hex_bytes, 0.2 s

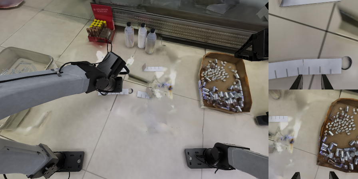R 339 254 245, -2 88 47, 100 1 2, 41. L -95 489 259, 7 92 38, 100 -6 -3, 28. Camera 550, 0 90 44, 100 0 0

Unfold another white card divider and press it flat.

85A680A188C67AC852FFF8E17F38558FD7E1830FFF
